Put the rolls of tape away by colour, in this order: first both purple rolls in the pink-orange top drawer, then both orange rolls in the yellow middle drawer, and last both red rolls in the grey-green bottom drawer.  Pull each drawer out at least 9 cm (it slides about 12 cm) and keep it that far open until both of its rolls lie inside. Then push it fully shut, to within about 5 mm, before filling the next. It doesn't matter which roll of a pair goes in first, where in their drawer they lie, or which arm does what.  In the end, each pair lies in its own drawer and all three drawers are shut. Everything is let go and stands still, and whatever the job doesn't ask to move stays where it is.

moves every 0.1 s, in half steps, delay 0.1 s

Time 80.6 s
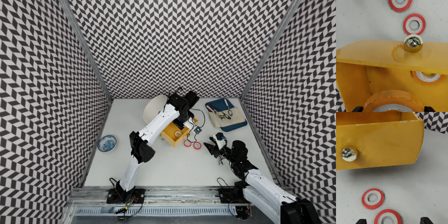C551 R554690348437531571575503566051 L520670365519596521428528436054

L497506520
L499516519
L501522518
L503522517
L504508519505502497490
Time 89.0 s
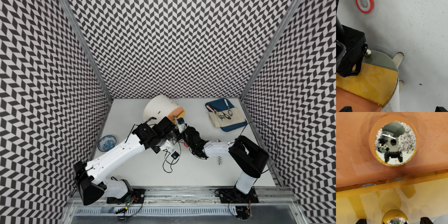C551 R505687375449527582584499553051 L490670338516589542431540440074

R485494515 L505476504509500491500
R487494514 L505476504509500491500
R491494512 L505478504509500491500
R491494509 L505476504509500491500
R493494508 L505476504509500491500
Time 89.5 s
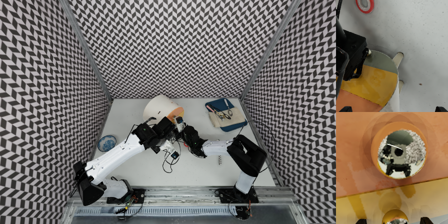C551 R504687376449527582584499553051 L490670338516589542431541440074

R493494508 L503476505509500491500
R493494508 L503478505509500491500
R493494508 L503476505509500491500
R493494508 L503476505510500492500
R494494506 L503476505510498492500
R496496505 L503476505509500491500
R497496504 L505478504509500491500
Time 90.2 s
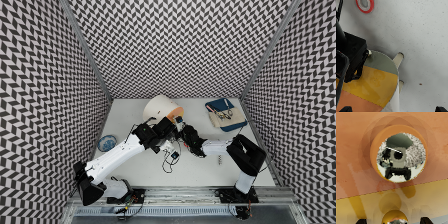C551 R503687376449527582585499553051 L490670338516589542431541440074

R497496504 L505478504507500492500
R497496504 L503478505507500492500
R497496502 L505476504509500491500
R498496501 L503476505509500491500
R498496501 L503476505510498492500
R499496503 L503476505510498492500
R499496503 L503476505509500491500
R499496503 L503478505507500492500
R499496503 L503478505507500492500
R499496503 L503476505509500491500
R498496501 L503476505509500491500
R498496501 L503476505510500492500
R498496501 L503476505510500492500
R498496501 L503476505509500491500
R498496501 L503478505507500492500
R498496501 L503478505507500492500
L503478505509500491500
R506496494 L503476505510500492500
R514498488 L503476505510500492500
R528498476 L503476505509500491500
R541500463 L503476505507500492500
R559502467497490499500 L509484509504496491500
R569498480495482498500 L516490512502492492500
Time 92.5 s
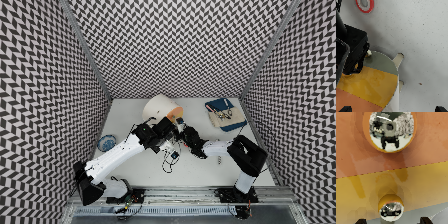C551 R507690373449529581585499553051 L490670338516589542431541440074

R574504505491472496500 L535506522495484491500
R570518514487464489500 L551522531486476492500
R557538516482456485500 L567528538483470489500
R546546513480450484500 L572528538479468487500
R531540519481446490500 L574524534478466485500
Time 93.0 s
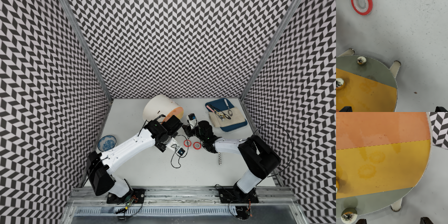C551 R525691382442536573579502562051 L497678343509593535439532428074

R525544525479444496500 L575524532475466484500
R518552524479442503500 L571528529473464485500
R515552523477442508500 L568532528472464486500
R506544519480444513500 L566534525473464488500
R501534513482446517500 L565536526471464489500
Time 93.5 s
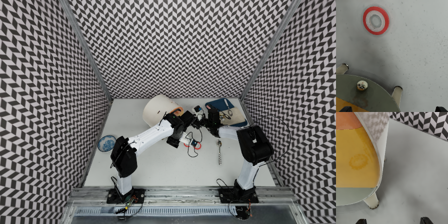C551 R533697397426540554562510578051 L512688350507597521457522413074

R497526504485450518500 L559540524471462489500
R497522499487456518500 L557542523469462490500
R499520494486462517500 L545540516470466491500
R500520491487466514500 L539538513473470492500
R498516480489474509500 L522520502480478493500
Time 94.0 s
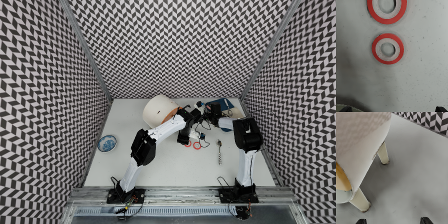C551 R534699404414534538545519587051 L522698355506600508475509404074

R500514479490476508500 L516516500483482494500
R503516480490478508500 L514514501484484493500
R503516485490482506500 L516510505489486492500
R506520483490486506500 L514516504490490494500
R505518481489486504500 L511514503493494495500
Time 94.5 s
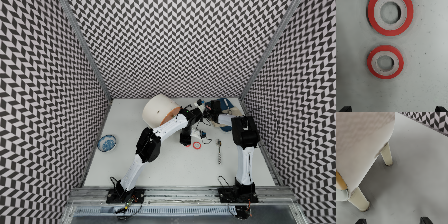C551 R535700406410532530537521590051 L524703356506600500485501401074

R505516484491486505500 L512512505496496493500
R505516484491486505500 L513510507498496492500
R504516479491488505500 L514512508498496492500
R503516477490490503500 L511516508497498495500
R502514478492490502500 L510518506
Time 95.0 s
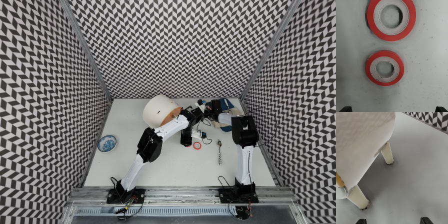C551 R535701407409531526534523591051 L525706356507600498486499401074

R502512478493490504500 L509518504
R503512480493492504500 L507514505
R502514478493492504500 L506510503
R502514478492492502500 L506510503
R502514478492492502500 L506508503
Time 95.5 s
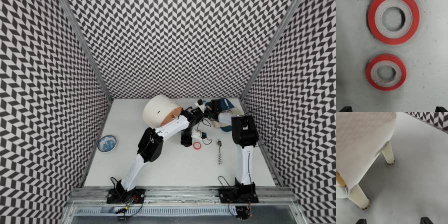C551 R535700407408531526533523591051 L526707356507600499487499401074

R502514478493492504500 L505508502
R502514478493492504500 L505508502
R503514480493492504500 L505506502
R502514478493494504500 L505506502
R503514480493494504500 L505506502
R503512480493494504500 L505506502
R503512480493494504500 L505506502
R503512480493494504500 L504506503
R503512480493494504500 L502502503
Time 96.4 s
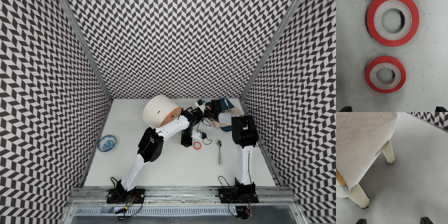C551 R535701407408531525533523592051 L526708356508600497487499401074

R503512480493494504500
R501512481492494502500
R502514483494494501500
R498514485494496501500
R500514488
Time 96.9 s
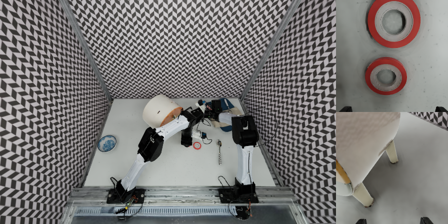C551 R536701406407530523531525592051 L526709356509600497487498401074

R500512491
R500512491
R500512491
R500510491
R500510491
R501510493
R501510493
R501510493
R500510491 L503508501
R501510493 L504518503
R501510493 L507538505
R502508495 L508556507
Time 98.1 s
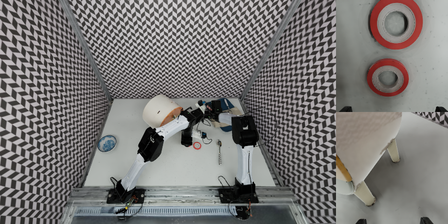C551 R535701405407530522530525592051 L527710357509600498487499401074

R499508494 L510560506
R499508494 L510556506
R502508495 L510542506
R499508494 L510530506
R499508494 L508524502
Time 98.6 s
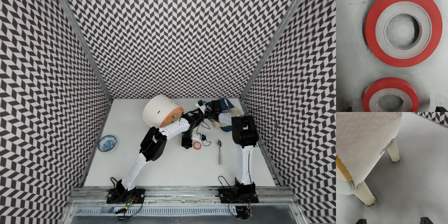C551 R535701405407530522530525592051 L528719358509600497487498401074

R499508494 L504522500
R499508494 L503522496
R499508494 L501522497
R500506496 L500518496498500501471
R501504497 L500514496498500501471
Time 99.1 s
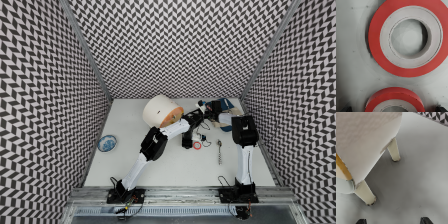C551 R536702405407530522530526592051 L529721359510599498487500401060

L499514494497500502485
L498514492497500504494
L496514493497500504494
L496514493497500504494
L496502493497500504504
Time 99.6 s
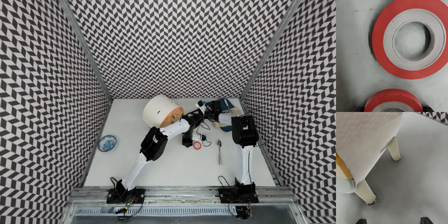C551 R536702405407530522530526592051 L529721359510599498487500401051

L498490492
L495470491
L491448489499502503500
R496500489 L479432482506506503500
R489498476 L464420472513510502500
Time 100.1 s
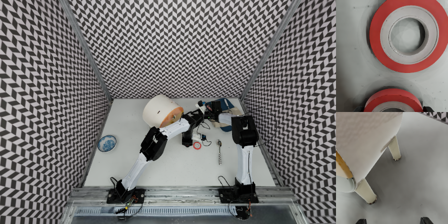C551 R536703404407530521530527592051 L528719358509600497487498401051

R483492452507508496500 L450408464519514501500
R473472439517516493500 L448398467524516498500
R468444435527524492500 L455404472529518495500
R464422447537528493500 L455416472529520495500
R469420457540530494500 L454428471529520498500
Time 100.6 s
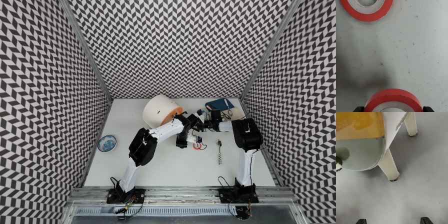C551 R533708386410536525536528589051 L516706349508600503481505402051

R477430463538534495500 L452430472530520497500
R479436462537536496500 L451428474531518494500
R477438458536538498500 L455430477530518492500
R477438458535540501500 L458432482530516492500
R473440464534542504500 L467442486527514494500
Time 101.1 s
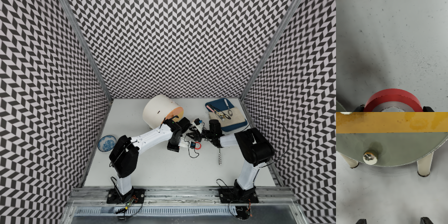C551 R528706369417538541549515586051 L505696342510599514472516405051

R471442473533542507500 L470450487525512495500
R483442498530536509500 L483464494519510496500
R483444511529534511500 L484466495517508497500
R479446516527534512500 L485466497517508497500
R483450514523528512500 L486470496517508497500
